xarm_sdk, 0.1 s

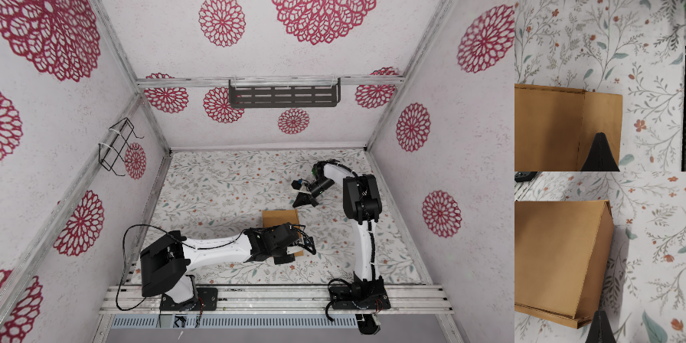R 358 -115 51, -32 74 -60, 95 23 -22, 0. L 150 -71 97, 25 -54 -81, -97 -11 -23, 0. Camera -126 41 891, 63 1 -78, -1 -100 -2
right.set_servo_cartesian([358.0, -114.9, 50.7, -159.5, -50.5, 87.7])
right.set_gripper_position(0)
left.set_servo_cartesian([149.7, -70.7, 97.4, -164.2, -33.1, -92.4])
left.set_gripper_position(0)

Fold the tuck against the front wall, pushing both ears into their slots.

right.set_servo_cartesian([361.6, -112.8, 41.8, -162.1, -49.5, 90.4])
left.set_servo_cartesian([149.5, -78.6, 98.9, -159.9, -26.7, -88.1])
